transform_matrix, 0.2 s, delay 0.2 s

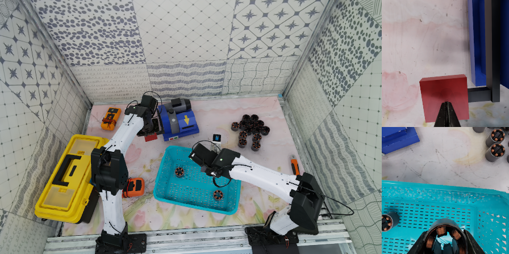R 269 -87 157, 51 -9 -85, -17 -99 0, 42. L 466 198 115, 29 5 -96, 13 -99 -1, 2. Camera -108 22 995, 56 -2 -83, -6 -100 -1
right matrix: 0.841 -0.171 0.514 0.269 -0.147 -0.985 -0.088 -0.087 0.521 -0.002 -0.853 0.157; gripper: 0.042
left matrix: 0.947 0.130 0.292 0.466 0.122 -0.991 0.047 0.198 0.296 -0.009 -0.955 0.115; gripper: 0.002

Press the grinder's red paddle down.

right matrix: 0.864 -0.037 0.502 0.316 -0.017 -0.999 -0.043 -0.061 0.503 0.028 -0.864 0.199; gripper: 0.031
left matrix: 0.948 0.130 0.292 0.466 0.121 -0.991 0.047 0.198 0.295 -0.009 -0.955 0.115
